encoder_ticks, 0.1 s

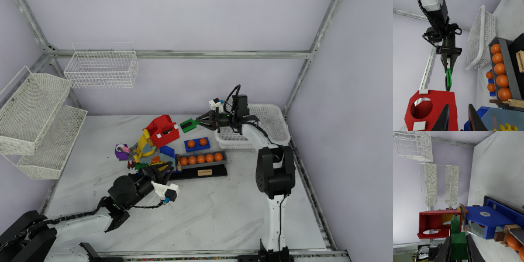R joints 8 125 104 -14 -73 50, 499 -70 231, 11 98 -17, 10 -18 -98, 18. L joints -40 76 23 52 6 78, 288 40 213, 69 -72 -2, -17 -14 -98, 22. Camera -120 -41 891, 65 -2 -76, -2 -100 1
2140,3473,3235,1887,1221,2614,18,1596,2907,2310,2635,2117,2932,22

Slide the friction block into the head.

2150,3466,3207,1926,1220,2642,0,1596,2907,2310,2635,2117,2932,21
